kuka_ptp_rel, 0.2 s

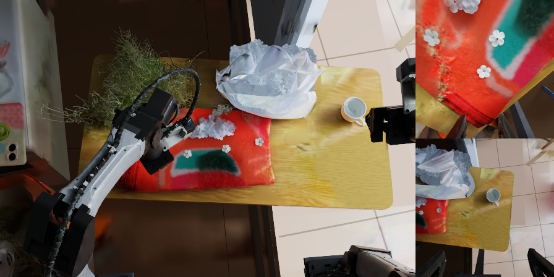R joints -12 76 97 -83 -7 -12, 276 -351 314, 48 2 -87, 2 -100 -1, 93. L joints -31 106 81 -63 0 29, 299 133 90, 4 -1 -100, -87 -50 -3, 37. Camera 4 30 1124, 31 -2 -95, -8 -100 0

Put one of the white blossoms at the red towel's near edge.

L: PTP_REL {A1 -0.47, A2 2.09, A3 0.83, A4 0.08, A5 -0.02, A6 1.79}
L: GRIP(36.1)
